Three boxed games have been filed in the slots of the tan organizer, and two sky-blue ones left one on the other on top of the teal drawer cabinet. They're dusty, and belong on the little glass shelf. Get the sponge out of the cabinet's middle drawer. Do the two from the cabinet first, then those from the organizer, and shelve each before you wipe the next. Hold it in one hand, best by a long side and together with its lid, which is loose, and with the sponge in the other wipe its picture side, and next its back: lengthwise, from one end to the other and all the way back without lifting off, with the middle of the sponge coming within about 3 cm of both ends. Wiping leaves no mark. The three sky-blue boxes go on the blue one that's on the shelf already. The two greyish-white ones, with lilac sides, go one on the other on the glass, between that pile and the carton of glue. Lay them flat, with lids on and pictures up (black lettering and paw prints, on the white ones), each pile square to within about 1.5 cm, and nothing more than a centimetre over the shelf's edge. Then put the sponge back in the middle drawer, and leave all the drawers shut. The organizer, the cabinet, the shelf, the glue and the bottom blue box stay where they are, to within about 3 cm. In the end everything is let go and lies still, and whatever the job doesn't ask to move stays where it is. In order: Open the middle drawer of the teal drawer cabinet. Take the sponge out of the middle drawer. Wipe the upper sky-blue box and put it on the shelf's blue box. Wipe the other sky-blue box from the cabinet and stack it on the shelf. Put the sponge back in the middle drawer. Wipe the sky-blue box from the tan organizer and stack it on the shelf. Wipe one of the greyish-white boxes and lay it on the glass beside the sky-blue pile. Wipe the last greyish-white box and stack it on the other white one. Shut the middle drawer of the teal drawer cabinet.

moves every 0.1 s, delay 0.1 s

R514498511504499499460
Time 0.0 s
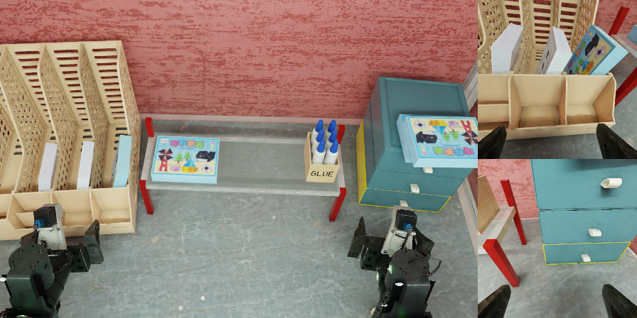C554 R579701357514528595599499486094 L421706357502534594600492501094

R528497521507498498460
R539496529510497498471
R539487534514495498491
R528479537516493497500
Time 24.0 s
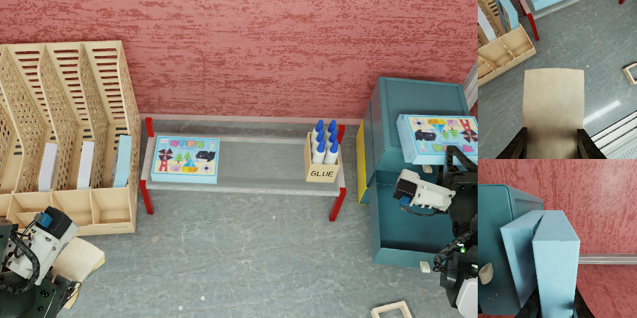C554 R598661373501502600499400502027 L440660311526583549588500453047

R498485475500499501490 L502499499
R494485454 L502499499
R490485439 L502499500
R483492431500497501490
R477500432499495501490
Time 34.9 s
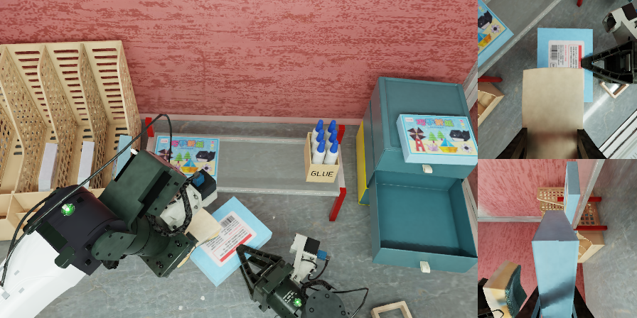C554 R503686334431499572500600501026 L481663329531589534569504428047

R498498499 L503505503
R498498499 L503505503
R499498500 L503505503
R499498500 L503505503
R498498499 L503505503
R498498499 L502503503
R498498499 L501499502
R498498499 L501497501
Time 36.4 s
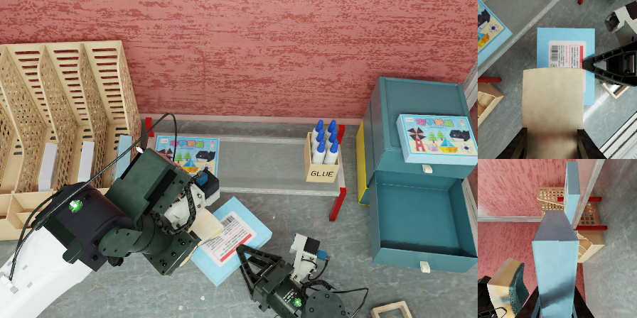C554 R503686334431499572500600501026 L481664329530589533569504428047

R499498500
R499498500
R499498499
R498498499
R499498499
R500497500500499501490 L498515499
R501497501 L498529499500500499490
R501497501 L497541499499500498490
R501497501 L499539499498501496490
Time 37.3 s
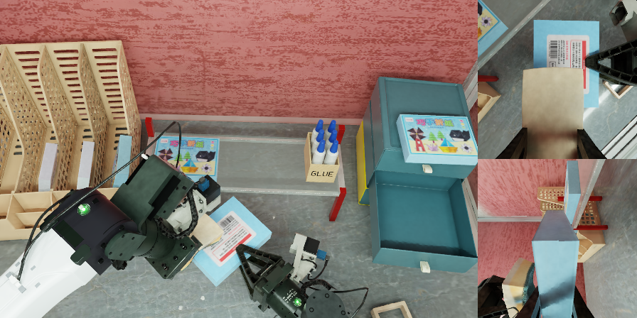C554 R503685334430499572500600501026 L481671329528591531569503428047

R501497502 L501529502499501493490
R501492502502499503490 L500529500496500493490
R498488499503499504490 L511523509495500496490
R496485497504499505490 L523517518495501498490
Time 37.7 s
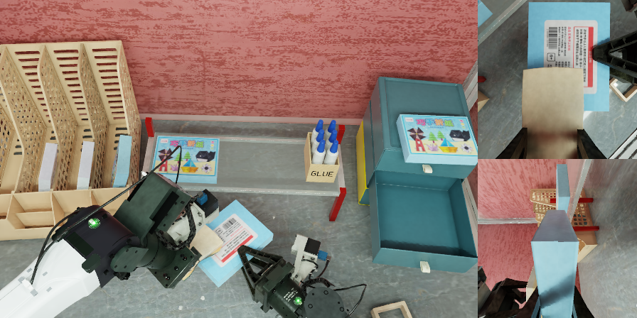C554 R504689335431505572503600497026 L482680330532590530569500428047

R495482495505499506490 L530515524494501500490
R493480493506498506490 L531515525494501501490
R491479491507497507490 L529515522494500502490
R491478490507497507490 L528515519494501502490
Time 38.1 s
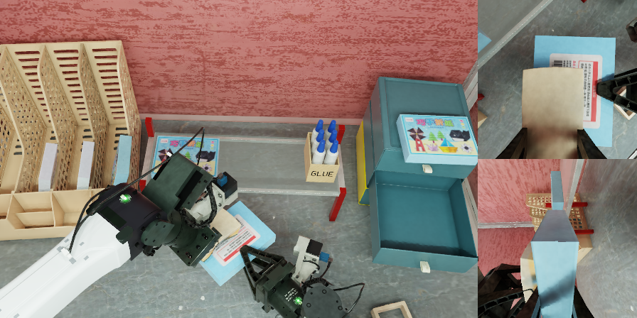C554 R505691335433507574505600495026 L490682340533589530569499428047

R491478491507497507490 L529516518493501502490
R492478491507497507490 L528517518493500502490
R492478491507497507490 L518517509493500503490
R492478490507497506490 L507517499493500503490
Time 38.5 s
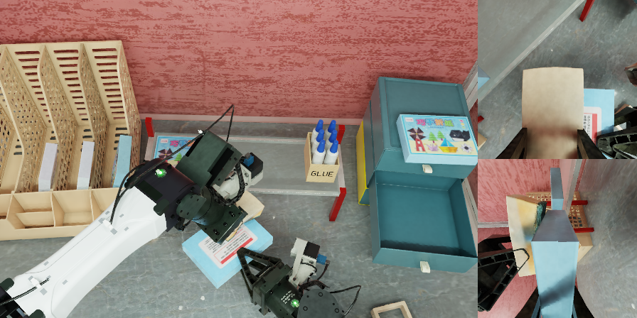C554 R504691334433507574505600494026 L501682350534589530568499427047

R494478493508496506490 L488510483495498502490
R497479495508495506490 L477502474497497500490
R499478497508495506490 L469503468497496501490
R501476501508497506490 L465502466497495501490
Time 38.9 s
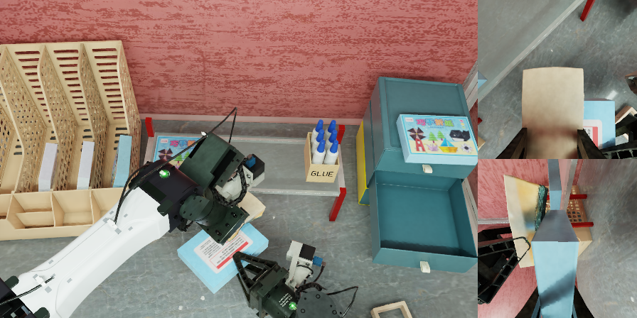C554 R501691332430508571505600493026 L499683348534589530568499427047

R505477505508500506490 L466505466496495502490
R506479507508501506490 L465508466496496502490
R506479507508502506490 L465509467495496502490
R506479508508502506490 L464510467495495503490
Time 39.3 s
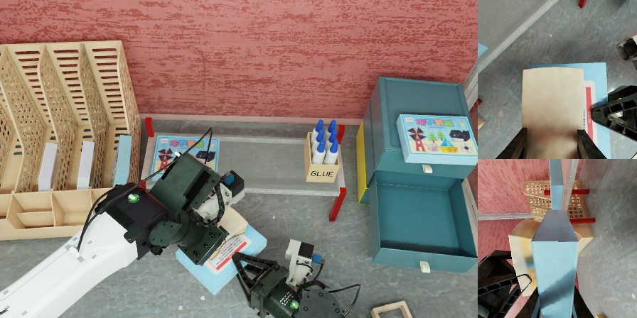C554 R502691332428507569504600494026 L491682339534589531569499428047

R506478508508502506490 L464511466494495503490
R506479509507502506490 L463513464494495504490
R505479509507502506490 L471512472494495503490
R505479509507502506490 L479512481494496503490
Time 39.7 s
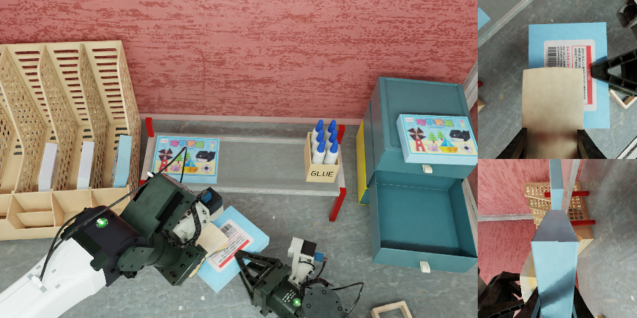C554 R503691333428507569504600494026 L483681331533589532570499429047

R502485505507502505490 L487480487499499502490
R500493501505503504490 L489450487503501500490
R495486502521505487490 L486429486507501498490
R492483505535507470490 L484421487510501496490
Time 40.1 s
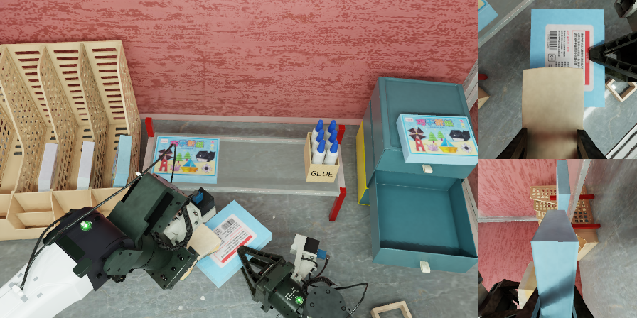C554 R504688335430503571502600498026 L481674329533588533571500430047

R488487507544509454490 L468448479506497498490
R489492509548510446490 L456475474501493501490
R493501509548512441490 L444501467496490502490
R495507510547512437490 L439513466494488501490
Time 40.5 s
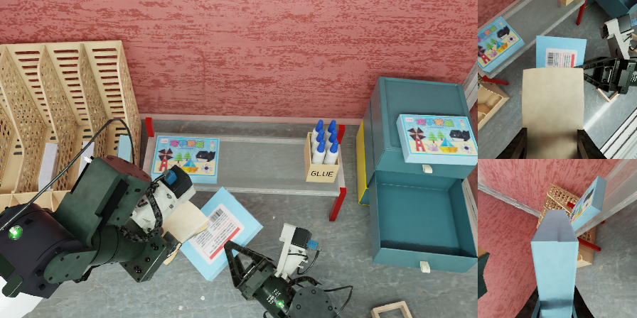C554 R499683336434499575538585535026 L474654325538582543573502431047

R495508511546513435490 L436518466495487500490
R494510512545513433490 L438515469497487499490
R494511511543512432490 L440512471499487498490
R495511511541512430490 L441512472499487499490
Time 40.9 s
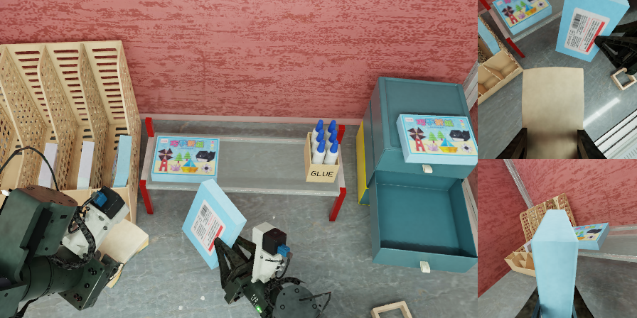C554 R496680339441498580577528557026 L452657317530583548583502445047

R495510511540512430490 L463511479499493499490
R494509511539512429490 L485510485
R494511510538511428490 L502509491497504499490
R494511510536511427490 L504510494496504499490
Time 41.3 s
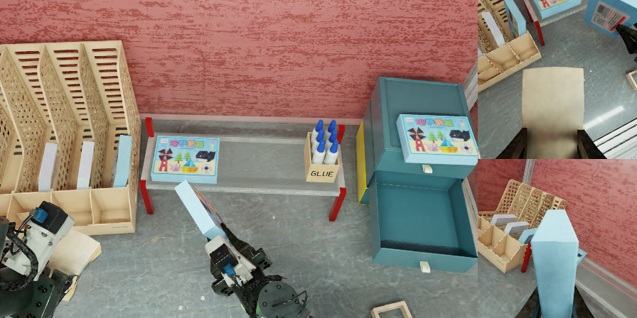C554 R494678342448499586577456546026 L439658313524582553589503455047

R494510510534511427490 L503509495496503499490
R493509510532512427490 L503509495497502499490
R486511517524517436490 L503508495497502499490
R480514524517523445490 L502507495497502499490
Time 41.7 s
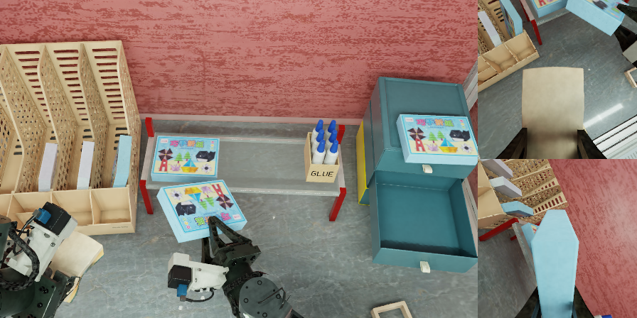C554 R490676344457500590533407516026 L440658312525582551589502454047

R470518535508532460490 L502507495497501499490
R468521541501539472490 L502507495498502499490
R479521546498537483490 L502507495
R493521546496532490490 L502507495
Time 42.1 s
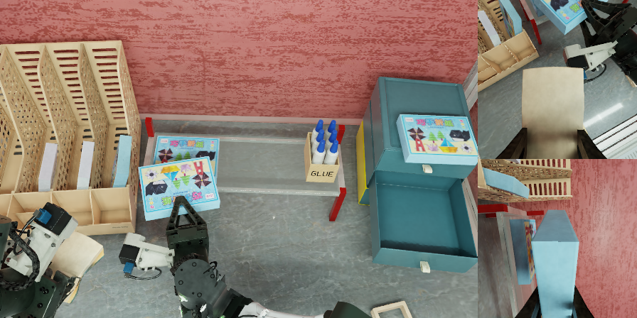C554 R475676356482499598503400499026 L440658312525582551588502453047

R507523543496521493490 L502506495
R511524543497513495490 L502506495
R511524529497507495490 L502506496
R505522515496504494490 L502506495
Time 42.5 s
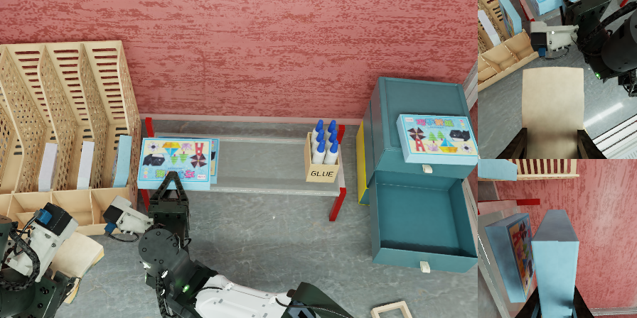C554 R474677369502499600502400499026 L440658312525582551588502453047

R500519504496501494490 L502506495
R496515500497500495490 L502506496
R496515499497500496490 L502506495
R496515499497500496490 L502506495
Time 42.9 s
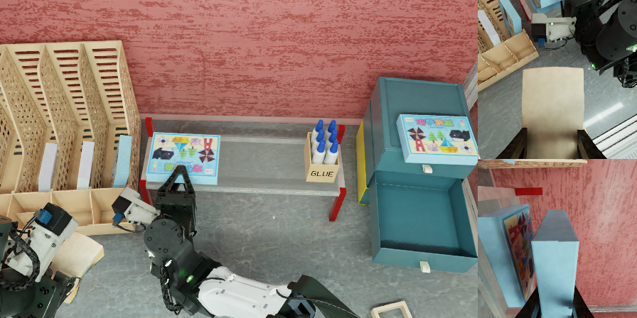C554 R477678372505499600500400499026 L440658312525582551588502453047

R496515499497500496490 L502506495
R496515499497500496490 L502506496
R496515499497500496490 L502506496
R497514499497500496490 L502504496
R498512500498500497490 L502503497
R500507500 L501503497
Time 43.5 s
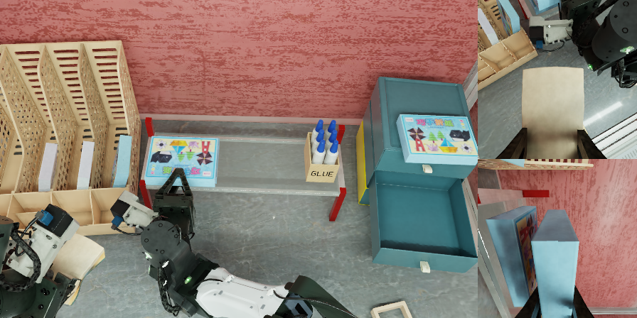C554 R476681372505501600498400501026 L440659312525583550588502453047

R501502501 L501503497
L501503497
L501503497
L501503497
L501503497
L501503497
L501503497
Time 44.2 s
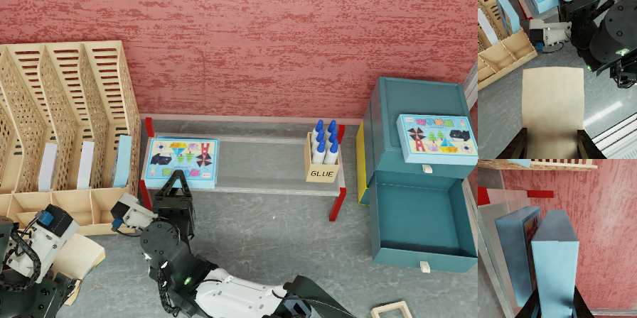C554 R476682372505502600497400502026 L440659312526583550588502452047

L501502497
hold
hold
hold
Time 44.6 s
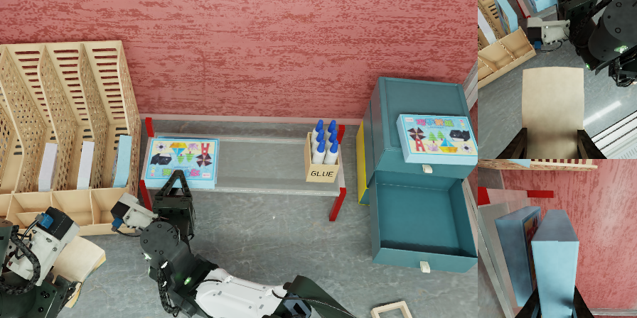C554 R476682372505502600497400502026 L440660311526583550588501452047

hold
R499503507501500501490
R498506514502500502490
R497511514
R500513511
R501507507501500502537
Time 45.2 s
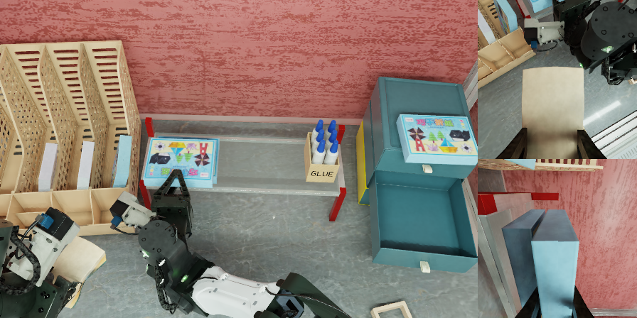C554 R475685374506502600497400502026 L440660311526583549588501452047

R500500503501499502537
R500499503501499501530
R500502502
R501503502
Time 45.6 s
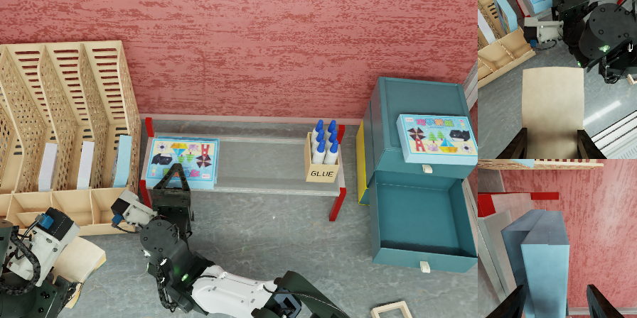C554 R475685375506500600499400500062 L440660311526583549588501452047

R500504502
R500504502
R503497486
R505489469499501500500
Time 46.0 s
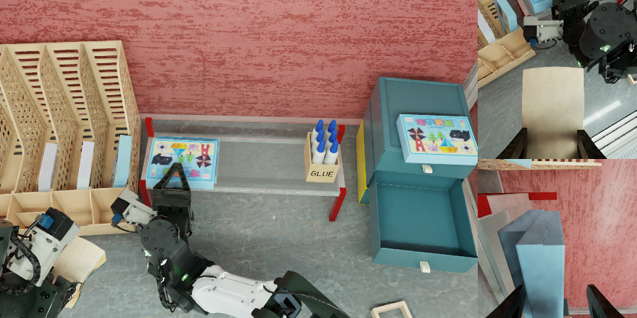C554 R475685375506500600500400500062 L440660311526583549588501452047

R506490465
R504482466
R503479480502499503460
R506484493502498503460
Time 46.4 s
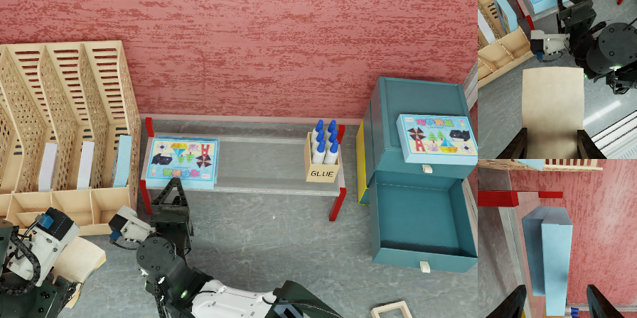C554 R474686367506501600497400501052 L440660311526583549588501452047

R507492500501498502471
R508496503500498500491
R505504512499499498500
R501513519497498496500
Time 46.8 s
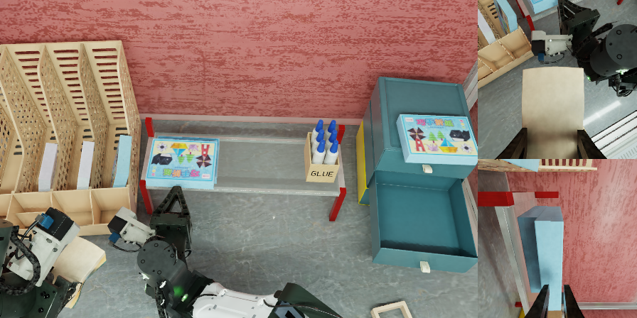C554 R475685366506501600499400501015 L440660311526583549588501452047

R500513523497498496500
R498516525497498495500
R498517523496497495500
R498516522496497495500
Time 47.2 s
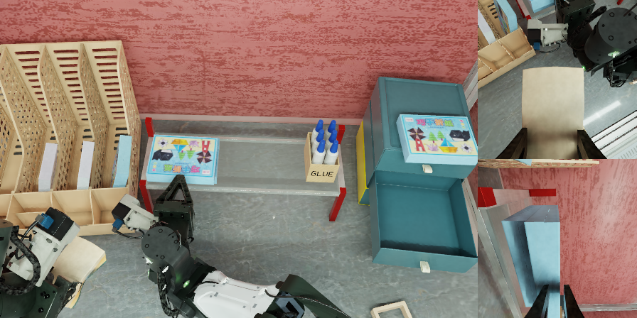C554 R476685373507500600500400500015 L440660311526583549588501452047

R499514515496497495500
R499513509497497496500
R500500479498498498500
R502487452500499501500
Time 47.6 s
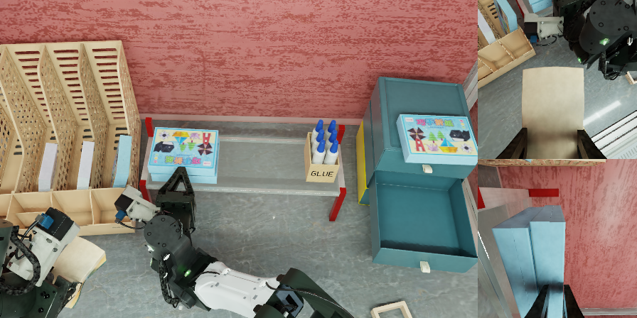C554 R476685377506500600499400500015 L440660311526583549588501452047

R510485440500500501538
R512473436503500504538
R540467462504500507520
R568471486503501506500
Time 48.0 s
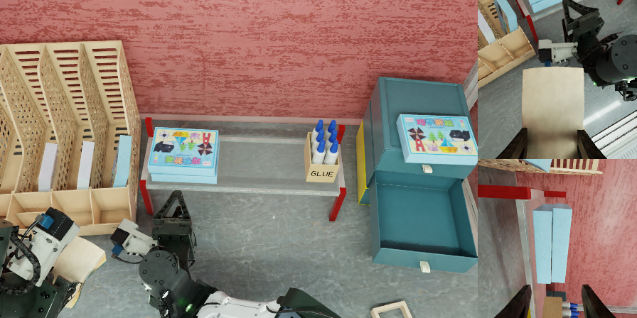C554 R476686360503502600495400503052 L440660311526583549588501452047

R588477502502502504500
R588477506503501504500
R580479500503498504500
R574481496503495503500
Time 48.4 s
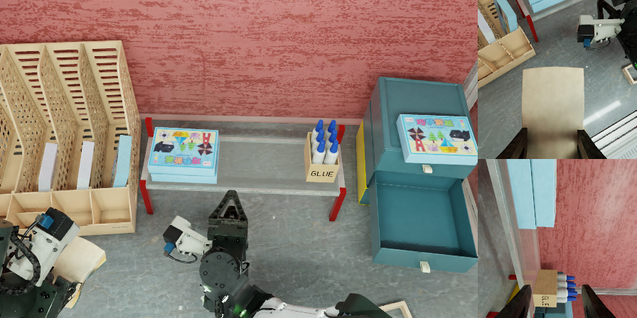C554 R505681359510502599496400502052 L440660311526583549588501452047

R572486495501494501500
R572489496499494500500
R571491496499494500500
R569493495498493499500
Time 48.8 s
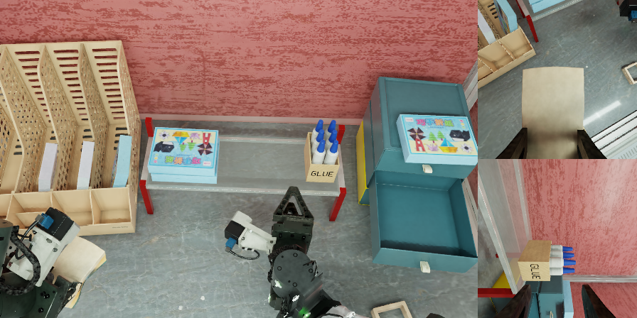C554 R532676359512501599498400501052 L440660311526583549588501452047

R567497495497493499500
R566500495496492498500
R564502495496491498500
R562505494495490498500
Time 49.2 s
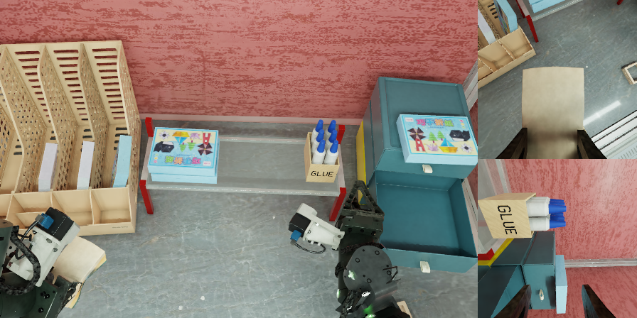C554 R560671358515499599499400499052 L440660311526583549588501452047

R559499496496489499500
R557493498497488499500
R548499504496488500500
R540502510496487500500
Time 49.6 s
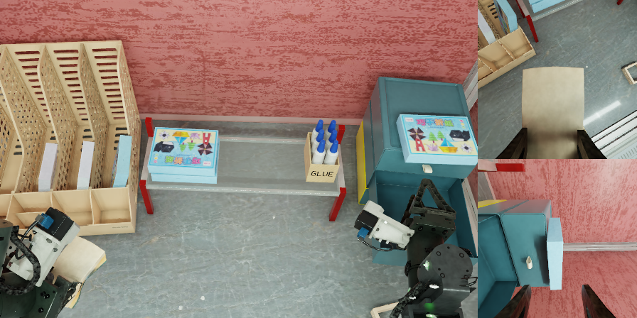C554 R588667358518499598499400499052 L440660311526583549588501452047

R521507520496487501500
R508511527495488501500
R496507519497491501500
R492501508499493501500
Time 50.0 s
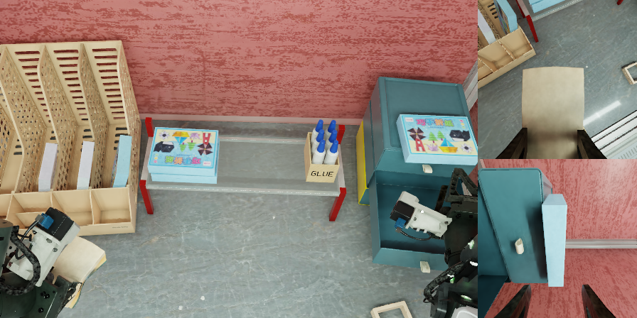C554 R600668365512502599499400502052 L440660311526583549588501452047

R492501499499495501500
R494502498499496501500
R494502498499497501500
R495502498499497501500
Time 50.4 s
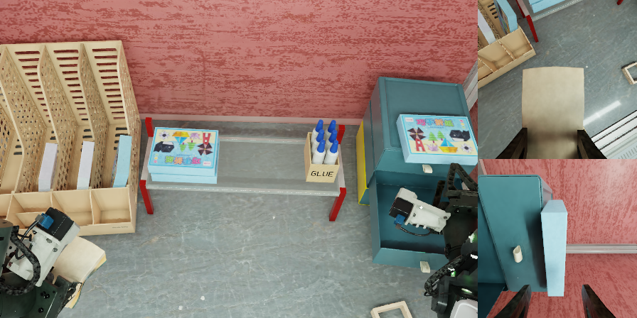C554 R600668366509502600499400502052 L440660311526583549588501452047

R495502498
R495501498
R495502498
R495502498
R496501498
R495502498
R496502498
R495501498
R495501498
R495502498
R496502498
R496502498
R496502498
R495502498
R495501498
R495501498
R496501498
R496502498
R495502498
R492502511499495501500
R490503524498493502500 L499500501499499500490
R493503530498493502500 L499501501
R492506529497494502500 L500500501
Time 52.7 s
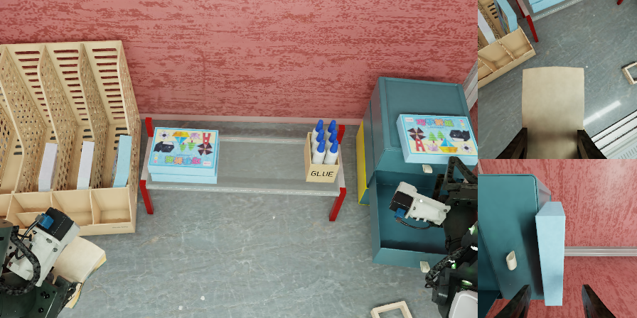C554 R600667371507501600499400501052 L440660311526583549588501452047

R495507523497496502500 L500500501
R497507521497498502500 L500500501
R497509512497499502500
R496510505496499502500
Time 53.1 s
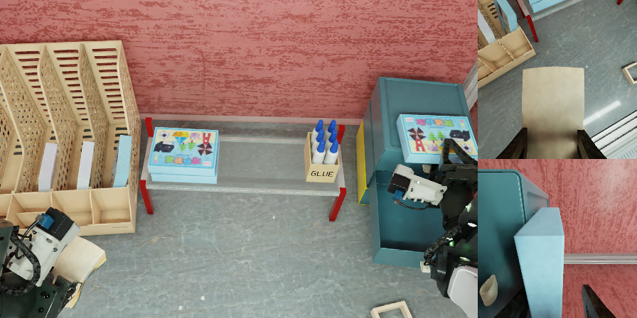C554 R600667379505500600499400501052 L440660311526583549588501452047

R496510500496499502460
R496510500496499502460
R496508500497499502467
R497504499498499502475
